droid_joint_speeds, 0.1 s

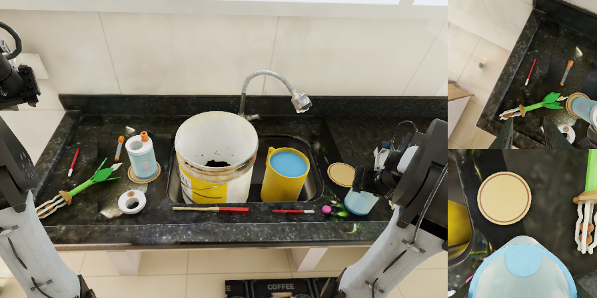R joints -37 101 54 -16 -10 -16, 327 -444 87, 46 -13 -88, -31 -95 -2, 75. L joints 26 111 118 -68 0 0, 423 433 301, 44 21 -88, 43 -90 0, 34. Camera -120 6 702, 70 -6 -71, -4 -100 4

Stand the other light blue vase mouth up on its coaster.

[0.24, 0.25, 0.54, -0.21, 0.10, 0.20, 0.25, 0.00, 0.00, 0.00, 0.00, 0.00, 0.00, 0.63]
